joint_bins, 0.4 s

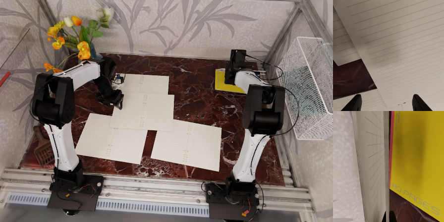R joints 0 118 85 -10 10 90, 555 -333 111, 72 -18 -67, -68 0 -73, 2. L joints -9 115 85 -63 9 6, 350 218 56, -7 -15 -99, -27 -95 16, 61. Camera -162 -43 860, 53 2 -85, 6 -100 2

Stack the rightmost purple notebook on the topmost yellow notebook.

128 131 123 136 128 128 0 128 128 128 128 128 128 167
